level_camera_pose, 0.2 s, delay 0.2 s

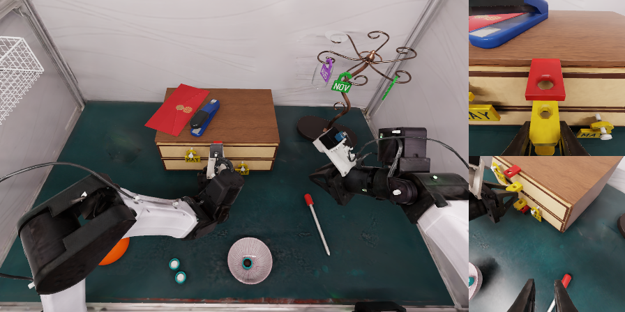R 209 482 317, -51 67 54, 73 0 69, 19. L -29 590 417, -3 31 95, 100 0 3, 26. Camera 688, 3 79 61, 100 -3 0
R552621329449567554573500569019 L493648354497531595600500503026

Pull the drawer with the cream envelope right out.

R552621329449567554573500569020 L491651331495562578600503504015
